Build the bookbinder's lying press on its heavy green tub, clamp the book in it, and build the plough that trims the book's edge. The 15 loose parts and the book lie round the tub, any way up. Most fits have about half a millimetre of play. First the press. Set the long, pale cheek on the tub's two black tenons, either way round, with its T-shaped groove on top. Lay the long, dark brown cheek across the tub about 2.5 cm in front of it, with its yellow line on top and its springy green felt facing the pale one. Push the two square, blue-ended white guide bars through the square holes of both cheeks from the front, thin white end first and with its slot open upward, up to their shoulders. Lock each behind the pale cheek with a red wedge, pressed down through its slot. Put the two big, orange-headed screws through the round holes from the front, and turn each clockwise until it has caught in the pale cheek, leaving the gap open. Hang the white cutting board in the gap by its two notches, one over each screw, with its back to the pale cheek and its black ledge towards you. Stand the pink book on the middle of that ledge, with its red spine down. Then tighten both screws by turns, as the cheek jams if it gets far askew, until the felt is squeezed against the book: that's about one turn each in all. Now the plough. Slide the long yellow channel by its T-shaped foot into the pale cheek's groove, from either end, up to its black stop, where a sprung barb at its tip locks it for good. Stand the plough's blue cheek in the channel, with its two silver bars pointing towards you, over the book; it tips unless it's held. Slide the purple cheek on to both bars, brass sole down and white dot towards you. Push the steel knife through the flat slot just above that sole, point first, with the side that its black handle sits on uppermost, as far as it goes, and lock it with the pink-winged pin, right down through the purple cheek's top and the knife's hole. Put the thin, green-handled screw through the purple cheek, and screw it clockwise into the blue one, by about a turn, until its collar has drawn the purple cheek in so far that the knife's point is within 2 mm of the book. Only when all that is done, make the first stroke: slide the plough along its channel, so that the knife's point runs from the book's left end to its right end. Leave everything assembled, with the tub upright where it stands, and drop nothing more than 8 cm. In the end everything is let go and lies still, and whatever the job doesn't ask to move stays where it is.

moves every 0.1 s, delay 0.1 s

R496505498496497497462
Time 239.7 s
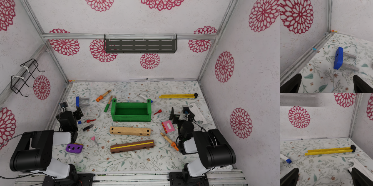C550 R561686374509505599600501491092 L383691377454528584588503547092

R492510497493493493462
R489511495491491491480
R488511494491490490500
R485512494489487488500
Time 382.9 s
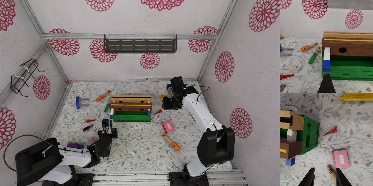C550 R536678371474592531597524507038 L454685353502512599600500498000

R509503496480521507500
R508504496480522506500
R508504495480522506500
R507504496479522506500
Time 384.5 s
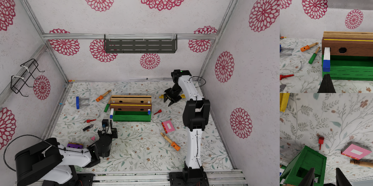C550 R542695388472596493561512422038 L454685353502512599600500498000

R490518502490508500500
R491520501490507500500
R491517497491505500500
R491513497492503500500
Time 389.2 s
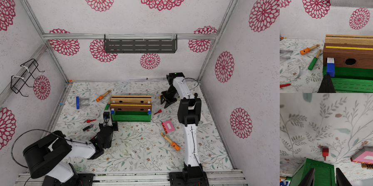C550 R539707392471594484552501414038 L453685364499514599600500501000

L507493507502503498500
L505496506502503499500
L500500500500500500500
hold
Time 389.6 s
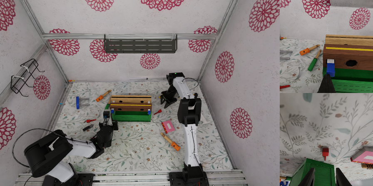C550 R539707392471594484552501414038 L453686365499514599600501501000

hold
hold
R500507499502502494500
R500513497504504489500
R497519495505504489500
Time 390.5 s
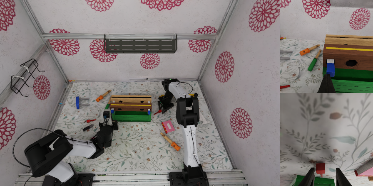C550 R536718389479596484549496413038 L453686365499514599600500501000

R501497501505501498500
R500497499503501498500
R500495499503500498500
R499496499503500498500
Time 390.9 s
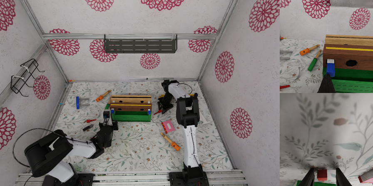C550 R536720389479597486548498413038 L453686365499514599600500501000

R499496498502500498500
R497496500502500499500
R495497502502500500500
R494497502
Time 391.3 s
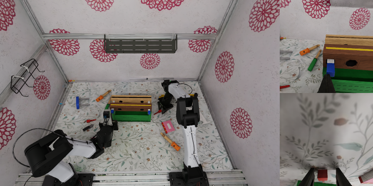C550 R536720389479597486548498412038 L453686365499514599600500501000

R494497502
R495497502
R497497501
R498497500
R498497500
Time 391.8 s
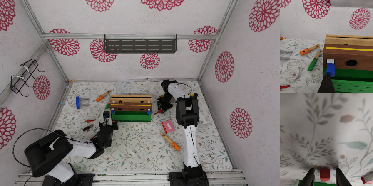C550 R535720390479597487548499412038 L453686365499514599600500501000

R498497499
R498497499
R498497500
R499497499
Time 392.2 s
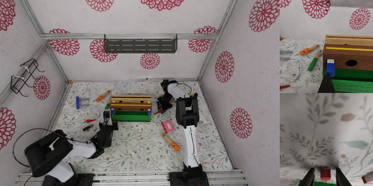C550 R534720390479597488548499412038 L453686365499514599600500501000

R502497499
R503497499
R503497499
R503497499
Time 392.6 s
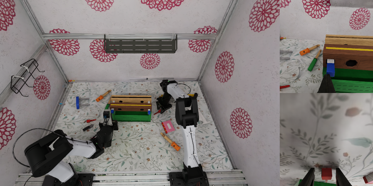C550 R534720390479597488549500413038 L453686365499514599600500501000

R503497500
R502498500
R501498500
hold
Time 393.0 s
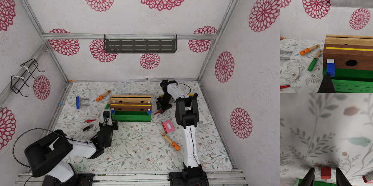C550 R534720390479597488549500413038 L453686365499514599600500501000

hold
hold
hold
hold
R500500500500500500463
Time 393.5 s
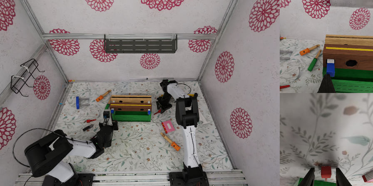C550 R534720390479597488549500413038 L453686365499514599600500501000

R500500500500500500463
R500500500500500500486
R500500500500500500486
R500500500500500500486
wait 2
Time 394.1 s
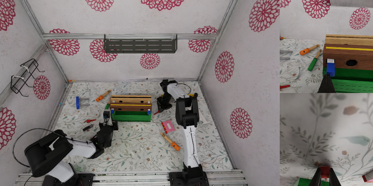C550 R534720390479597488549500413015 L453686365499514599600501501000

hold
L501498500
L502497501
L502496500
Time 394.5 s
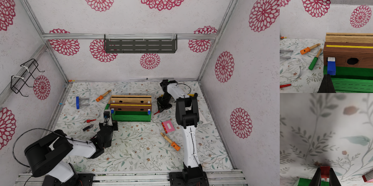C550 R534720390479597488549500413015 L453687365498515599600502501000

L502496500
L502496501
L502496501
L502496500
L501496500
L501496500
L501497500
L501497500
L501497500
L501497500
L501497501
L500498501
L500498501
L501498500
L501498500
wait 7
R501485499501499500490 L501498491499501502500
R502470498501498499490 L502498482497502503500
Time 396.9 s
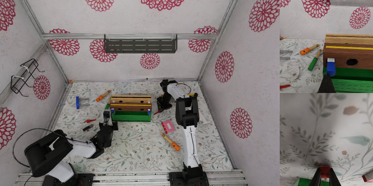C550 R534719390479597488549500413015 L453686365499514599600501501000

R503461498 L501499476496503505500
R504448501506494497490 L510498488491507511500
R506441500510491495490 L520498502487512517500
R505443493512488494490 L528498513486515519500
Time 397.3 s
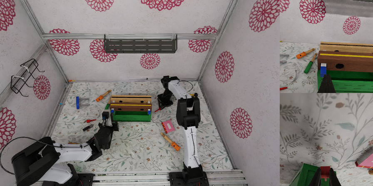C550 R535708390480598490550502414015 L457677361505511599600497495000

R505447488513486494490 L531500515485518519500
R502460487511487494490 L523514511484517519500
R499467489513485493490 L524522511482519521500
R497470494516484492490 L527522514481521521500
